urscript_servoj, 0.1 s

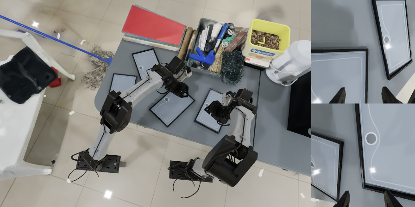R joints -27 90 61 -55 -23 3, 287 -303 84, 27 31 -91, -43 -81 -40, 48. L joints -38 133 116 -51 29 -10, 373 -164 91, -3 -58 -81, -55 -67 50, 49. Camera 5 -45 902, 35 2 -94, 9 -100 1
servoj([-0.4782, 1.5747, 1.0608, -0.9537, -0.4059, 0.0449]) # right
rq_move(126) # right
servoj([-0.6634, 2.3162, 2.0241, -0.8889, 0.4987, -0.1719]) # left
rq_move(123) # left

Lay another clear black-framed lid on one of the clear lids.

servoj([-0.5801, 1.6678, 1.1912, -1.0581, -0.4889, -0.1091]) # right
rq_move(125) # right
servoj([-0.7228, 2.3506, 2.0814, -0.7812, 0.4864, -0.2747]) # left
rq_move(125) # left
